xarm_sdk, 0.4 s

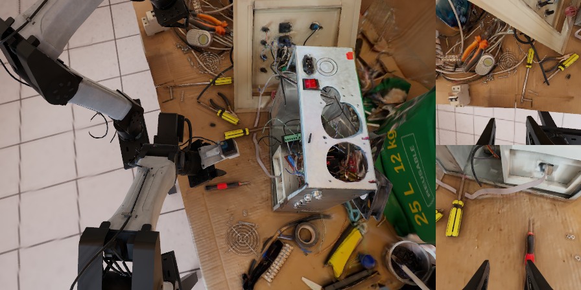R 212 39 83, 67 -3 -74, -5 -100 -1, 41. L 213 365 264, 33 18 -93, 3 -98 -18, 35. Camera 146 -170 817, 10 34 -94, 96 -28 0
right.set_servo_cartesian([212.0, 39.4, 83.3, -179.6, -42.3, -3.0])
right.set_gripper_position(368)
left.set_servo_cartesian([212.6, 364.7, 264.2, -169.1, -19.4, -1.7])
left.set_gripper_position(315)

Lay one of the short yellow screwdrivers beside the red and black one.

right.set_servo_cartesian([222.5, 85.1, 78.5, -191.7, -29.7, 18.7])
right.set_gripper_position(381)
left.set_servo_cartesian([194.0, 392.2, 250.3, -163.2, -17.7, -4.6])
left.set_gripper_position(312)
